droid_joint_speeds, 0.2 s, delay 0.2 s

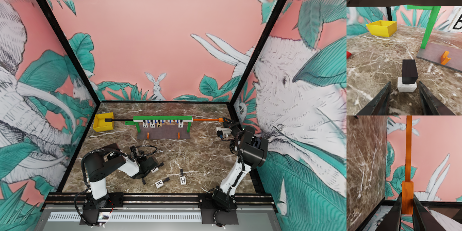R joints -30 115 45 70 -58 -90, 449 -400 158, 88 47 -1, 1 0 100, 18. L joints -59 109 30 9 -68 -71, 274 182 24, 83 43 -35, 47 -88 3, 56. Camera -118 -55 897, 63 -1 -78, 0 -100 1

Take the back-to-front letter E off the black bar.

[0.00, 0.00, 0.00, 0.00, 0.00, 0.00, 0.84, -0.03, -0.04, 0.03, -0.16, -0.01, -0.08, 0.38]
